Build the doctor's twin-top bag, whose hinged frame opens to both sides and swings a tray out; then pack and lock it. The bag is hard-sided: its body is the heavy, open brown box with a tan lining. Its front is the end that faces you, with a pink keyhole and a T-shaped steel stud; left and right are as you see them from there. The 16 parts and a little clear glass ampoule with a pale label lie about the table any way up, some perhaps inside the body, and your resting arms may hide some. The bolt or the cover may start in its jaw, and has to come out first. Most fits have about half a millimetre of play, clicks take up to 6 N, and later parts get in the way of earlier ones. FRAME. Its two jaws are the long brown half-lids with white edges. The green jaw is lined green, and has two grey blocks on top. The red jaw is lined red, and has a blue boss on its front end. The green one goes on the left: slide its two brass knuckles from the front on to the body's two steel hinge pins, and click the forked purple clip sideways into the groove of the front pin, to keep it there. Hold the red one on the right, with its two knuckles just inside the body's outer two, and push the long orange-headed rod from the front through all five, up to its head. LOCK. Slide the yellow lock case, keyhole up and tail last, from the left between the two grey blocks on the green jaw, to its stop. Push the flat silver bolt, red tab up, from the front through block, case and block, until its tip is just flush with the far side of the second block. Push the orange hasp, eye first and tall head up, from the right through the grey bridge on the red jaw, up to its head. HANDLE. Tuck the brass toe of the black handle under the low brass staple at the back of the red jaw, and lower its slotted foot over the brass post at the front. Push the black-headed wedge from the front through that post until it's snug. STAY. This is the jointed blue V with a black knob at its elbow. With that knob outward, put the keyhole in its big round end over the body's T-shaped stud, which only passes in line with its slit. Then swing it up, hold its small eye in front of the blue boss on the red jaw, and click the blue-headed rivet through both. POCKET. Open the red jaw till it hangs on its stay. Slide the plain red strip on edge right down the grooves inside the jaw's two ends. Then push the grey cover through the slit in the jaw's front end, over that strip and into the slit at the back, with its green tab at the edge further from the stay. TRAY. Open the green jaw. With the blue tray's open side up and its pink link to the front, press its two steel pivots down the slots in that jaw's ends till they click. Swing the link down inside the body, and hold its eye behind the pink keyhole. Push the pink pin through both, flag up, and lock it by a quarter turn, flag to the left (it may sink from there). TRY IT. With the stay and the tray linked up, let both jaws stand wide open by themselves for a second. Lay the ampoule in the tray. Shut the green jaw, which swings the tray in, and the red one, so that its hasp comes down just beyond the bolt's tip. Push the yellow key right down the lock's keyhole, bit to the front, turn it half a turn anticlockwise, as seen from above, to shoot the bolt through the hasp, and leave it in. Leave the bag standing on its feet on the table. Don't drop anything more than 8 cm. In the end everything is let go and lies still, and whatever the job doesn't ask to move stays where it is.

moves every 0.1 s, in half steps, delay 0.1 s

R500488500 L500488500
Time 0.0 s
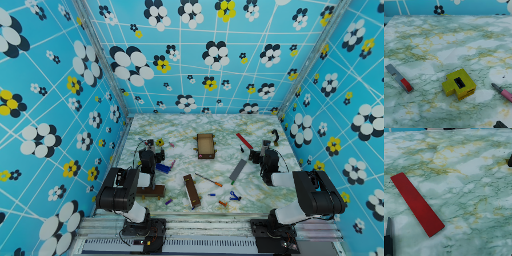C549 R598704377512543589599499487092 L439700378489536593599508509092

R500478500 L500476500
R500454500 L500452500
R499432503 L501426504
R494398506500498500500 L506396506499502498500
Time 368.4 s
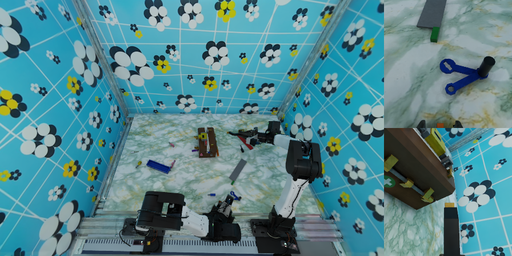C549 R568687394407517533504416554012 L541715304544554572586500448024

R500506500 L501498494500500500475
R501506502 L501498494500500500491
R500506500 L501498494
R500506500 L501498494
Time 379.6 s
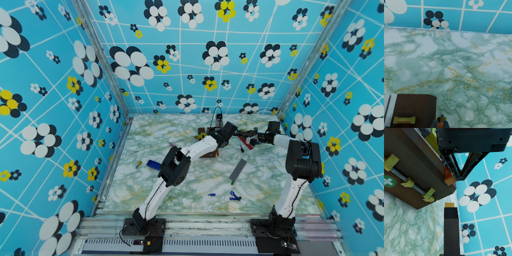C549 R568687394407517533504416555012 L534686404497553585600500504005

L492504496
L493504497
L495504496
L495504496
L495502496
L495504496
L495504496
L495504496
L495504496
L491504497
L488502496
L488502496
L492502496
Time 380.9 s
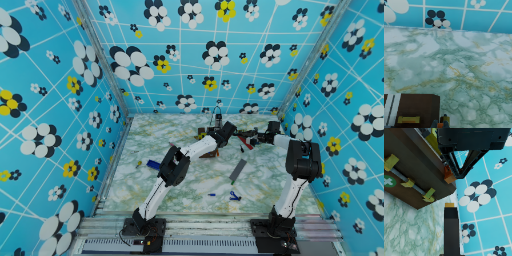C549 R568687394407517533504416555012 L533686404496553585600500504005

L496502498
L498502497
hold
hold
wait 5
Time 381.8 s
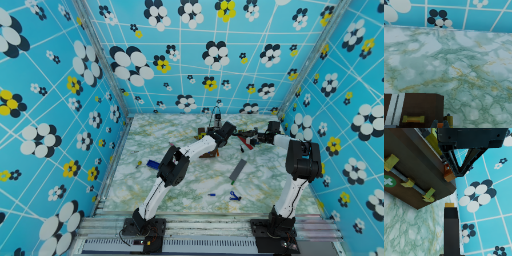C549 R568687394407517533504416555012 L532686404496553585600501504005

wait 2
L498502497
L496502498
L494502499
L493502500
L493502500
L491502501
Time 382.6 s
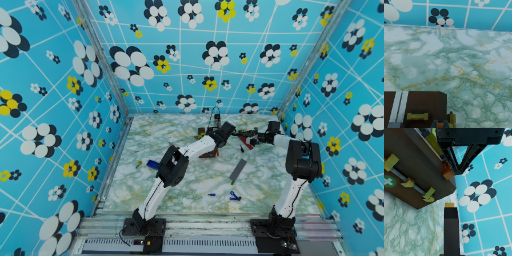C549 R568687394407517533504416555012 L531686404496554584600501504005

L487502502
L482500502
L482502502
L478502503
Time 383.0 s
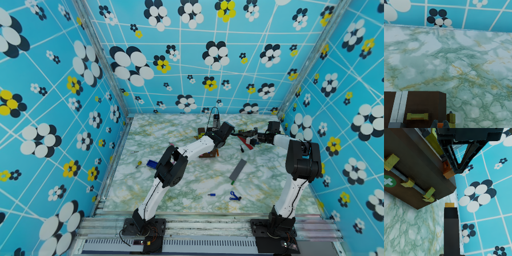C549 R568687394407517533504416555012 L531686403499553585600499503005

L473502503500496507496
L469502504500494507496
L462504504499494510496
L463504503500494507496
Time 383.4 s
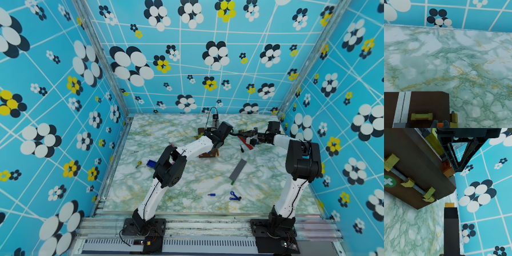C549 R568687394407517533504416555012 L529686403499554584600499502005

L469502504500494507496
L479502504502496506496
L482502502
L481502500502498503497
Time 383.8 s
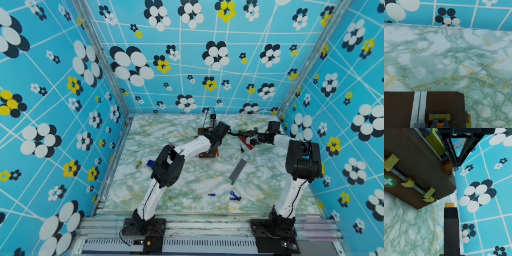C549 R568687394407517533504416555012 L525686403497554584600500503005

L482502502
L488502503
L495502503
L497502502
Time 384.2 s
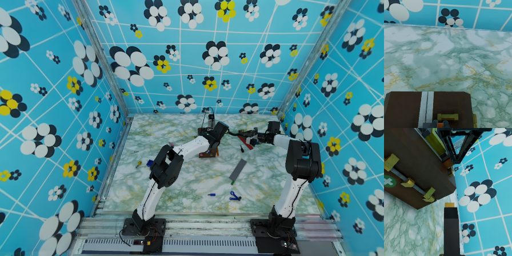C549 R568687394407517533504416555012 L523686403496554584600500504005

L497502502
L497502502
L497502502
L497502502
L497502502
L497502502
L497502502
L497502502
L497502502
L497502502
hold
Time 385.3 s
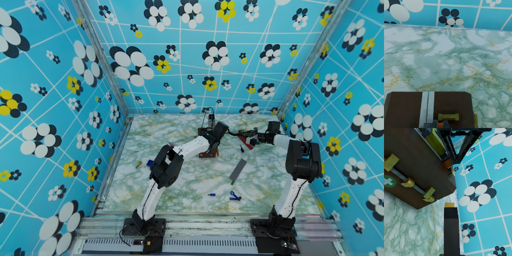C549 R568687394407517533504416555012 L523686403496554584600501504005

hold
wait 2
L488504503499496503496
L473506503498492508496
L460508505499490513496
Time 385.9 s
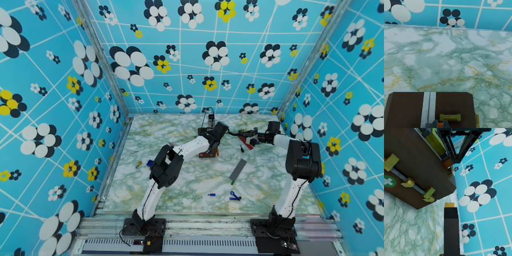C549 R568687394407517533504416555012 L523686403495554584600502504005

L448510508498486516496
L451508509498486516496
L451508509498486516496
L463506505499490513496
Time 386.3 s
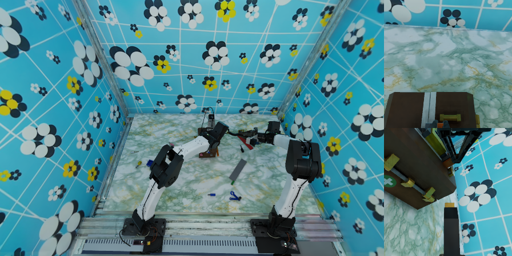C549 R568687394407517533504416555012 L523686403495553584600502504005

L471506503499492510496
L477504501500494507496
L484504501500494507496
L488502500501496504496
L494502499499498503496
L499502498498500501496
L504502495500500500496
L502502496
L502502496
L502502496
L502502496
L502502496
L502502496
L502502496
L502502496
L502502496
L502502496
L502502496
L502502496
L502502496
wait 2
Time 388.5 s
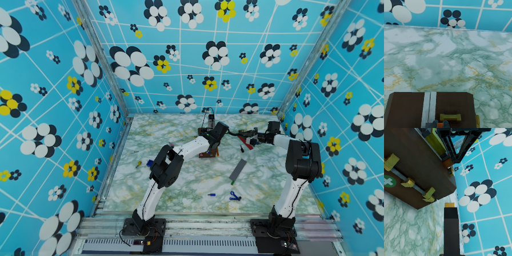C549 R568687394407517533504416555012 L523686403495553585600502505005

L500500500500500500520
L498500501500500500520
L499498503502500499515
L509490506504502495500
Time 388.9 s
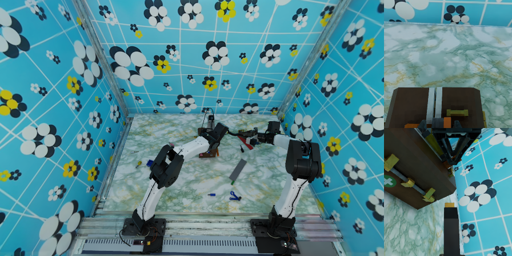C549 R568687394407517533504416555012 L521688402493554584600505506023

L512486507504502492500
L514486507504502492500
L514486507504502492500
L514486507504504492500
L513486508504504492500
L514486507504504492500
L514486507504504492500
L514486507503504491500
L514486507503504491500
L514486507504504492500
L514486507504504492500
L514486507504504492500
L514486507504504492500
L514486507503504491500
L514486507503504491500
L514486507504504492500
L514486507504504492500
L514486507504504492500
L514486507504504492500
L514486507504504492500
L514486507504504492500
L514486507504502492500
L512488507504502492500
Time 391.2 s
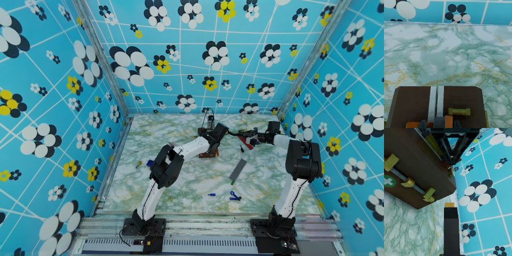C549 R568687394407517533504416555012 L521688402493554584600505505023

L509488506503502493500
L508488504504500495500
L506488506
L503488505
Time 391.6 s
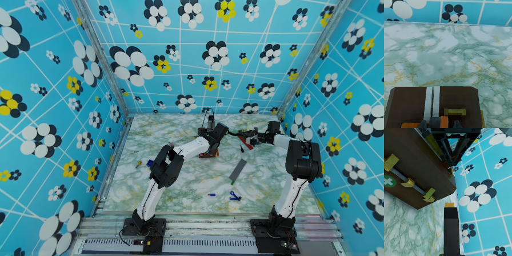C549 R568687394407518533504416555012 L522688402494555584600504504023

L503488505
R496492505494502499490 L505484497
R491482508490504499490 L507478488
R482466517479510497490 L506468477
R472450526472512497490 L504456466
R456426539458520494490 L500424464502500492500
R447408547447528492490 L494392468500502488500
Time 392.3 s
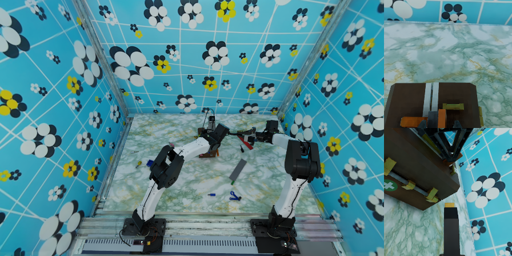C549 R565687396409523534505425565012 L523688400494555584600505504023

R439404545434538491490 L490374473497506478500
R436412542421546489490 L492364477495510467500
R440428532417556490490 L493376471494514461500
R444440525414564489490 L489396472491516461500
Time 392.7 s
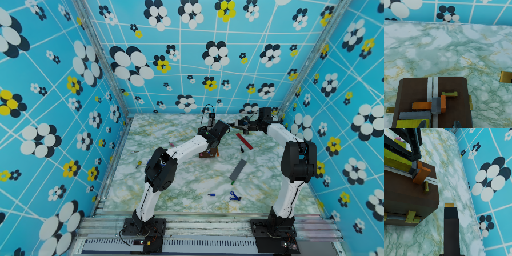C549 R554674404415538537512446583012 L523677395501558581600498499023

R451460513416570488490 L486420468489516462500
R455468508417576487490 L488442463488518463500
R460480500422582487490 L490460456486520464500
R463494495425588487490 L492462455488520463500
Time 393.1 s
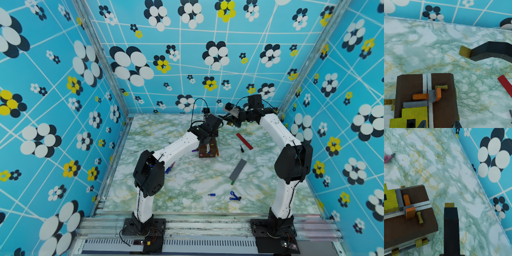C549 R542663406429556542535476591012 L521669391517562576598482492023

R473508484432594487490 L494462454488520460500
R479508478441600486490 L498460456493520457500
R487506470452604486490 L500464452495520456500
R494502466464608485490 L501470451496520454500
